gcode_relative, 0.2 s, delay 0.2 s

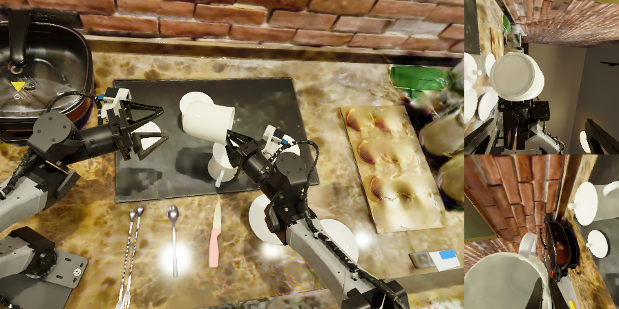R 361 -8 229, 58 80 -15, -14 -8 -99, 10. L 299 129 290, 58 -81 9, 2 13 99, 92. Camera 1 14 862, 45 -7 -89, 25 -95 20

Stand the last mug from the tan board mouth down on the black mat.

T1 G91 G1 X-0.9 Y0.8 Z6.5 A0.8 B-1.3 C0.1 S0.0
T2 G91 G1 X0.0 Y0.0 Z0.0 A0.0 B0.0 C0.0 S93.2
